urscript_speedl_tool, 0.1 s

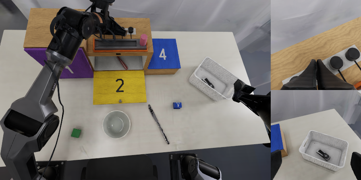R 386 357 122, 25 57 78, 95 1 -31, 97. L -51 435 398, 29 69 66, 91 0 -40, 0. Camera 707, 8 95 30, 100 -9 0

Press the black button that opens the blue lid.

speedl(in_tool([0.000, 0.000, 0.000, 0.00, 0.00, 0.00]), a=5) # right
rq_move(6) # right
speedl(in_tool([-0.079, -0.001, 0.066, -0.01, -0.12, -0.01]), a=5) # left
rq_move(255) # left
